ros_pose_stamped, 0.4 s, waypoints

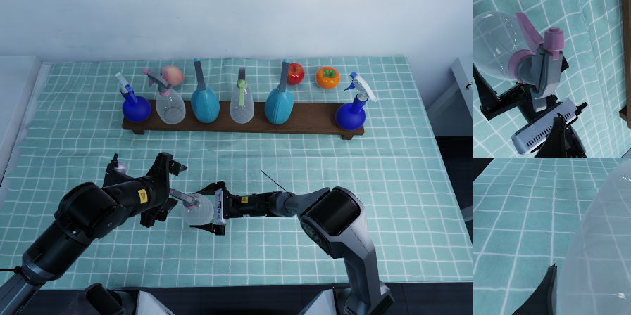R 239 104 63, 3 96 -27, 100 -1 5, 83. L 236 118 276, 46 -32 -83, 77 -32 55, 71. Camera 22 -18 857, 43 1 -90, -1 -100 -2
right_pose: {position: {x: 0.2386, y: 0.1038, z: 0.0629}, orientation: {x: -0.556, y: -0.570, z: -0.444, w: 0.410}}
right_gripper: {position: 0.0825}
left_pose: {position: {x: 0.2357, y: 0.1178, z: 0.2761}, orientation: {x: 0.804, y: 0.517, z: 0.109, w: 0.272}}
left_gripper: {position: 0.0711}

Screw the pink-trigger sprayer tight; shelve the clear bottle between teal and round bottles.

right_pose: {position: {x: 0.2170, y: 0.1151, z: 0.0534}, orientation: {x: -0.541, y: -0.589, z: -0.425, w: 0.424}}
right_gripper: {position: 0.0419}
left_pose: {position: {x: 0.2078, y: 0.1241, z: 0.2528}, orientation: {x: 0.791, y: 0.562, z: 0.058, w: 0.233}}
left_gripper: {position: 0.0724}
